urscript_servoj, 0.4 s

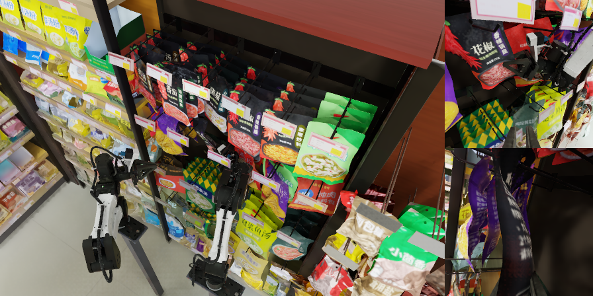R joints 15 126 57 87 -55 -1, 426 29 1203, 31 94 17, 90 -35 27, 19. L joints 40 17 9 2 81 0, 196 178 1243, 75 -66 -1, -66 -75 10, 9. Camera -302 -446 2273, 54 33 -77, 52 -85 0
servoj([0.2663, 2.2055, 0.9872, 1.5178, -0.9617, -0.0259]) # right
rq_move(205) # right
servoj([0.6952, 0.2950, 0.1625, 0.0287, 1.4215, 0.0077]) # left
rq_move(230) # left

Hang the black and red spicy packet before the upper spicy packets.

servoj([0.2672, 2.1971, 0.9801, 1.4912, -0.9702, -0.0378]) # right
rq_move(248) # right
rq_move(228) # left
